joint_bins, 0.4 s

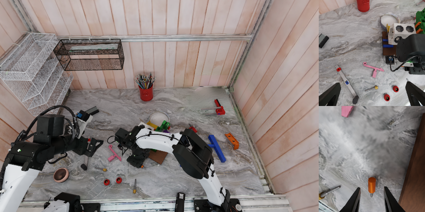R joints 59 118 92 -59 -3 1, 199 38 33, -6 5 -100, 84 -53 -8, 34. L joints -12 49 62 -58 15 12, 229 216 245, 58 -39 -72, -51 -86 5, 99. Camera -115 -55 858, 63 -1 -77, -3 -100 -1

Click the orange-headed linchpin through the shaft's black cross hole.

129 131 125 130 129 129 82 128 128 128 128 127 129 236
